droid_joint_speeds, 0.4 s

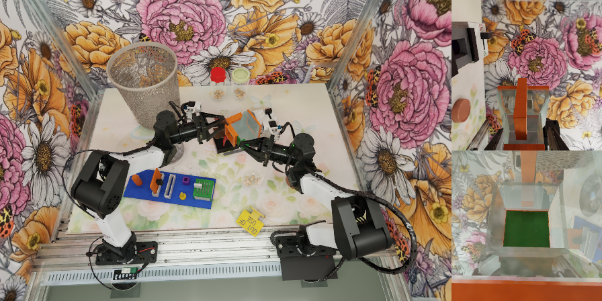R joints 12 74 27 47 -60 91, 277 -99 234, 32 95 0, -2 0 -100, 10. L joints -28 103 56 47 46 -90, 369 -24 237, 29 -96 0, 0 0 100, 41. Camera -155 -19 937, 51 -2 -86, -4 -100 0

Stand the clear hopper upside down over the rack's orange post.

[0.01, -0.01, 0.00, 0.01, 0.01, 0.00, 1.00, -0.11, 0.16, 0.19, -0.02, -0.08, -0.03, 0.59]
